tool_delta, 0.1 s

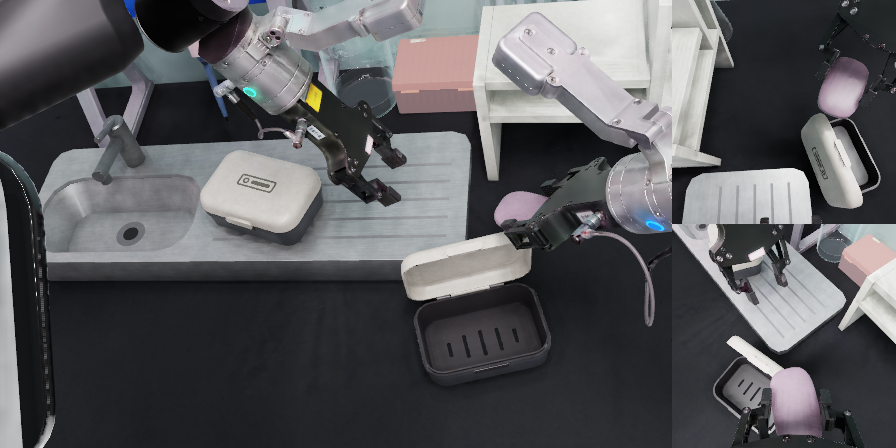R 50 578 448, -45 71 54, 75 -2 66, 45. L -83 606 537, 49 87 -8, -16 0 -99, 41. Camera 760, -17 77 61, 98 22 0

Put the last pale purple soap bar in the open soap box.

R467473510520496481455 L500500500500500500499
